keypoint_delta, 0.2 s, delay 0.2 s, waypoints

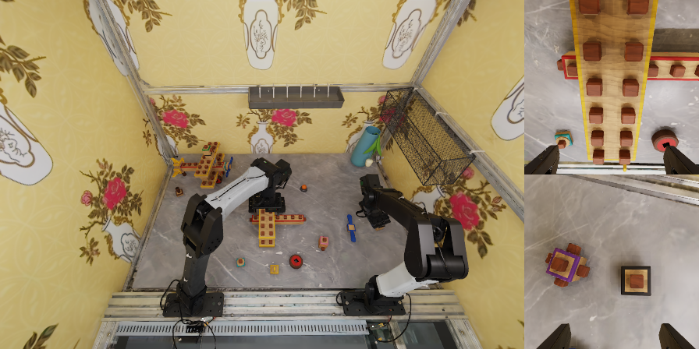R 448 796 445, 44 87 22, 29 9 -95, 64. L 6 731 426, 0 100 -1, 100 0 0, 79. Camera 882, -1 76 65, 100 2 0

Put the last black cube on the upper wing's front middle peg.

R512519496513506477508490484 L500500500496501500505501500
